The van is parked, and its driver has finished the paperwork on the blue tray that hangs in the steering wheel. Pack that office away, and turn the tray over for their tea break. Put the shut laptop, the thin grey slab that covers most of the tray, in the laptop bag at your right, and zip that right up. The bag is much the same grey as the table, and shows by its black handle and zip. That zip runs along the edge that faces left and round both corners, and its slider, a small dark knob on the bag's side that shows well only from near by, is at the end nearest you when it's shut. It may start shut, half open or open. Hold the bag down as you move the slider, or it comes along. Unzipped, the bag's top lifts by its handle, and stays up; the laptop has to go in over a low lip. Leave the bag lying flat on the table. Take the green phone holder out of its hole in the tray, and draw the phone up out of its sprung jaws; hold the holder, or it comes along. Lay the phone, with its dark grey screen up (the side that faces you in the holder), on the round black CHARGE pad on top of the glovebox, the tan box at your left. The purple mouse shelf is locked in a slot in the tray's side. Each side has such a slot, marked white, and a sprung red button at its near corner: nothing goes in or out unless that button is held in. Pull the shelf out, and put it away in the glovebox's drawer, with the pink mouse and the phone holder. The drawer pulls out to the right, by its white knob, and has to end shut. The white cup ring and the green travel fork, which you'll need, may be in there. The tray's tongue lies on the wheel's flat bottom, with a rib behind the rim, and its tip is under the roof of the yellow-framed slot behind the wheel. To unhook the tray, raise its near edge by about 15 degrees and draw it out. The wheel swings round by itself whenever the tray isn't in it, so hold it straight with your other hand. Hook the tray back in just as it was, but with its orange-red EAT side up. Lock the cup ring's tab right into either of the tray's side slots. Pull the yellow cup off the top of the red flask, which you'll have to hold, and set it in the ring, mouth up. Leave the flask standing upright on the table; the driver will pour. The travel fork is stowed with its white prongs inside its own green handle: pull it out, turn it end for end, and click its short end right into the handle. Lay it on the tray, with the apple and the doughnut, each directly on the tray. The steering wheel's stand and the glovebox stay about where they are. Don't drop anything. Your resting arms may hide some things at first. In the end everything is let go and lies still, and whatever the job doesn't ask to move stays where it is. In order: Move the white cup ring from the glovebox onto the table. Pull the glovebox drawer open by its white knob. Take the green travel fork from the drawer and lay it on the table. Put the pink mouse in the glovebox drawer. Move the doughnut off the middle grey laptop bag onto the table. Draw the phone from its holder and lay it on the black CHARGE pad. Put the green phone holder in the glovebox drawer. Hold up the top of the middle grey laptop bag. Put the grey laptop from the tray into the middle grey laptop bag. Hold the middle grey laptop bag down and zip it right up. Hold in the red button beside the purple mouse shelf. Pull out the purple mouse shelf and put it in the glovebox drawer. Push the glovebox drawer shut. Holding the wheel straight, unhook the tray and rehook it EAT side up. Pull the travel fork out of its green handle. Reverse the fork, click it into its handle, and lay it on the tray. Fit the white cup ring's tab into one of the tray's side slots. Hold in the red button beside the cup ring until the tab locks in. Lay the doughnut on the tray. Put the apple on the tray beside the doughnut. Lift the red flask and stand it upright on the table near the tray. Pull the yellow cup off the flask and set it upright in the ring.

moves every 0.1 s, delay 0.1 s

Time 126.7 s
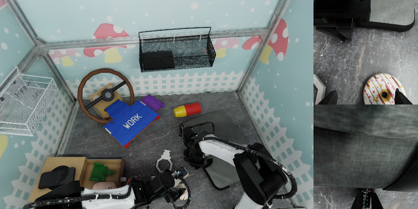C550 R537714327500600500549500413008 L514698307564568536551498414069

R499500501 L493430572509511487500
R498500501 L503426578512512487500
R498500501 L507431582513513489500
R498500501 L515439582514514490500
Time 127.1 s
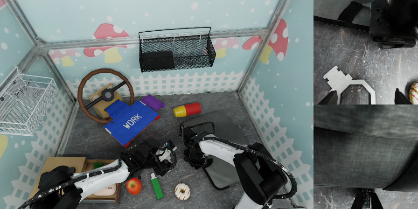C550 R537714327500600500549500413008 L507692328564571531551492414069

L521443581514515491500
L525443572517512490500
L525439563520510489500
L520440541520508489500
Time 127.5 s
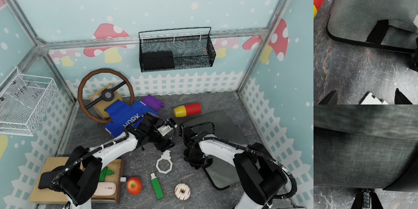C550 R537714327500600499549500413008 L510691352565572524546488412069

L517441527520506489500
L514443518520505490500
L514443518520504490500
L514442520521504489500
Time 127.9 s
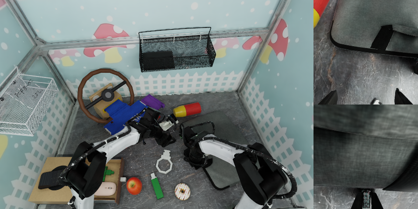C550 R537714327500600499549500413008 L511690355565572522543488411069

L515441521521504489500
L515443520520503489500
L513448518519502489500
L510458514515501491500
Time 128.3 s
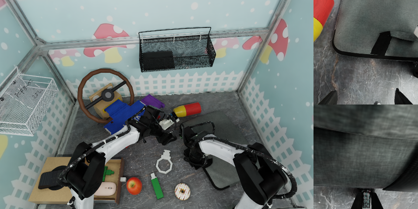C550 R537714327500600499549500413008 L513685357568569524541492409069

L507473511511501494500
L505488508506500496500
L503499505503500498500
L501503503
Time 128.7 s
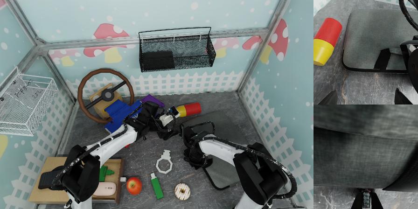C550 R537714327500600499549500413008 L515675360574560531539500408069

L500505501
L499507499
L498508499
L498508498497499501500
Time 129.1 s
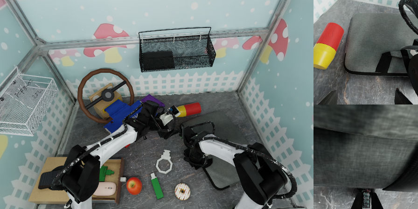C550 R537714327500600499549500413008 L516674360574559532539501408069

R499500502 L498508498497499501500
L498508499
L498507499
L499506499
L499506499
L499505499
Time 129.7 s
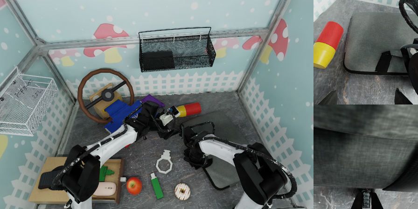C550 R537714327500600499549500413008 L515675360574559532539500408069

L499504500
L499504500
L508510506500499501500
L516516513501498500500
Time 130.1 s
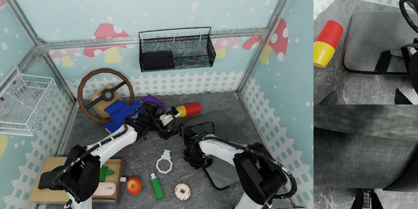C550 R537714327500600499549499413008 L515675360574560531539499408069

L532528521
L543530529504497499500
L555529532506498497500
L558527532507498497500
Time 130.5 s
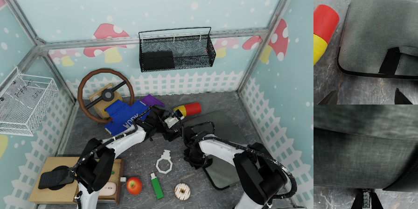C550 R537714327500600499549499413008 L523690364571564529541496409069

L548525529507499496500
L537523525508499496500
L521520516506499497500
L513517511505499498500
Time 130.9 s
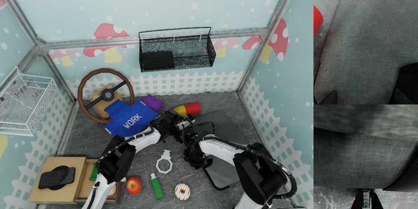C550 R537714327500600499549499413008 L537704369572563529540497408069

L506512507503498499500
L504512504
L502511502
L501511501499499503500
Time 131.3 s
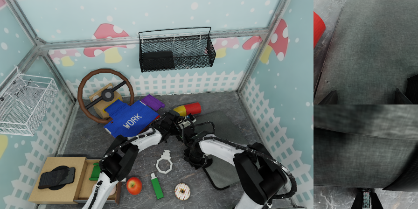C550 R537714327500600499549499413008 L539705372575558532540499408069

L500512501499498503500
L500511501499498503500
L499511500499499503500
L499511498498499503500
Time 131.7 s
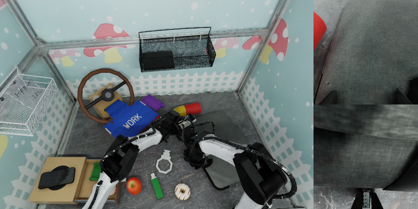C550 R537714327499600499549499413008 L539705372575558532540500408069

L498511497498500502500
L498510497498500502500
L498510496498500502500
L498510497498500502500
L498510497498500502500
R504500495502499500493 L498512497
R508501488 L498515497
R513501479502498500493 L498515497
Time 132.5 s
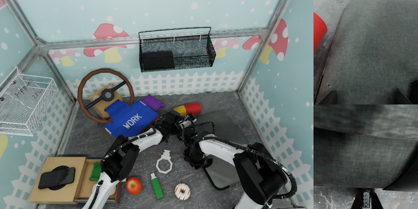C550 R537714326499600499549500413008 L540705373575558533541500409069

R517501473 L497515496498500503500
R519501471 L496515495497500503500
R520501471501499498493 L496515495497500503500
R520501471 L496515495497500503500
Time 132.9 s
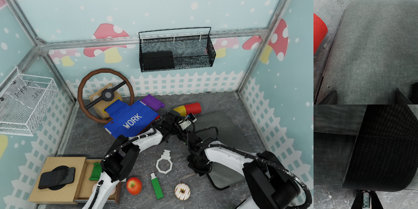C550 R541714317498600499551501414008 L540705373575557533541500409069

R521501470 L496515495497500504500
R522501470500501497493 L496515495497500504500
R523501469500502497493 L496515495497500504500
R522501473500504496493 L496515495497500503500
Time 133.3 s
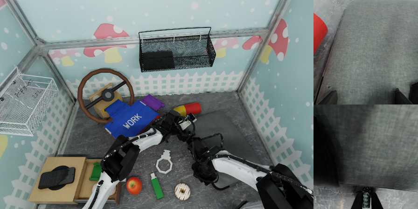C550 R544714309497600498553500415008 L540705373575557534541500409069

R521500476500505495493 L496515495497500503500
R517500485500505495493 L496515495497500504500
R514500491500504495493 L496515495497500504500
R513500494500503495493 L496515495497500504500
